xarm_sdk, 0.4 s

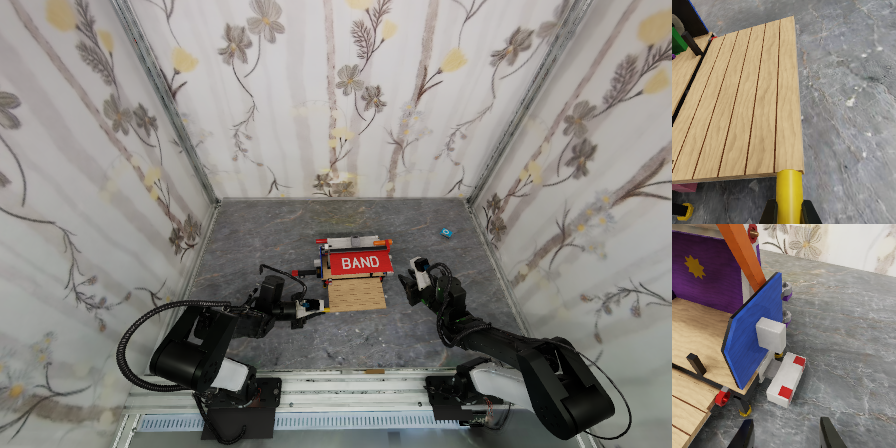R 308 -178 106, 82 43 -37, 47 -88 1, 36. L 215 98 52, 18 -87 -45, -96 -7 -26, 14. Camera -127 63 893, 64 -2 -77, -1 -100 1
right.set_servo_cartesian([308.2, -178.0, 106.0, 178.6, -68.2, 29.2])
right.set_gripper_position(324)
left.set_servo_cartesian([215.3, 97.6, 52.4, -150.3, -58.4, -111.9])
left.set_gripper_position(129)

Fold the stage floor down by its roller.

right.set_servo_cartesian([308.1, -178.0, 105.9, 178.5, -68.2, 29.3])
right.set_gripper_position(319)
left.set_servo_cartesian([216.9, 98.5, 52.4, -150.5, -58.5, -111.8])
left.set_gripper_position(362)
